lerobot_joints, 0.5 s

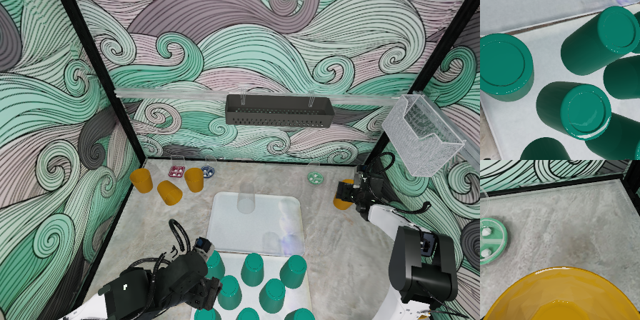R joints -9 112 72 2 0 0, 528 -391 107, 79 -13 -60, -16 -99 0, 83. L joints -57 49 52 -61 -6 -37, 133 131 185, 38 -39 -84, -36 -90 26, 78. Camera -46 39 852, 69 3 -72, 5 -100 1
{"right_j1.pos": -9.3, "right_j2.pos": 111.8, "right_j3.pos": 72.0, "right_j4.pos": 2.1, "right_j5.pos": -0.2, "right_j6.pos": -0.2, "right_grip.pos": 90, "left_j1.pos": -57.1, "left_j2.pos": 49.3, "left_j3.pos": 52.3, "left_j4.pos": -60.9, "left_j5.pos": -6.1, "left_j6.pos": -37.5, "left_grip.pos": 84}

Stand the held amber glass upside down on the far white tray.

{"right_j1.pos": -9.1, "right_j2.pos": 108.9, "right_j3.pos": 73.0, "right_j4.pos": 1.1, "right_j5.pos": -0.3, "right_j6.pos": -0.1, "right_grip.pos": 45, "left_j1.pos": -35.3, "left_j2.pos": 56.5, "left_j3.pos": 52.9, "left_j4.pos": -43.6, "left_j5.pos": 22.5, "left_j6.pos": -31.5, "left_grip.pos": 86}
